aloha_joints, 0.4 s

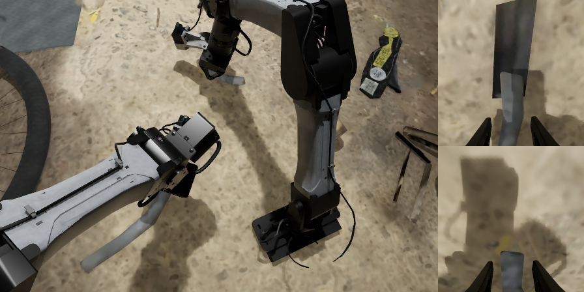R joints 2 127 95 -57 -1 -44, 424 -287 16, 2 2 -100, 73 -69 0, 45. L joints -67 119 86 -47 -6 -26, 184 -79 42, 16 -13 -98, -65 -76 -1, 44. Camera 2 4 715, 29 -29 -91, -39 -90 16
[-1.168, 2.071, 1.506, -0.824, -0.097, -0.457, 0.47, 0.043, 2.221, 1.658, -0.988, -0.015, -0.770, 0.47]

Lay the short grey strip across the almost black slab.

[-1.170, 2.099, 1.448, -0.736, -0.095, -0.465, 0.47, 0.045, 2.232, 1.656, -0.980, -0.017, -0.759, 0.19]
